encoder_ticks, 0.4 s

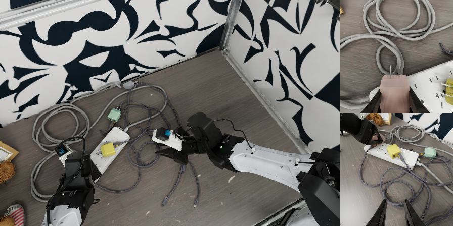R joints 19 99 51 11 -32 -21, 391 -77 100, 46 72 -52, 84 -55 -2, 29. L joints -23 111 70 -12 -21 -27, 466 184 53, 65 13 -75, 19 -98 -1, 38. Camera 164 -9 776, 43 -20 -88, -45 -89 -1
2263,3169,2627,2170,1686,1814,29,1791,3316,2841,1915,1804,1743,38

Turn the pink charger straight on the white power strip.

2263,3169,2627,2170,1686,1814,30,1813,3278,2848,1874,1874,1825,0
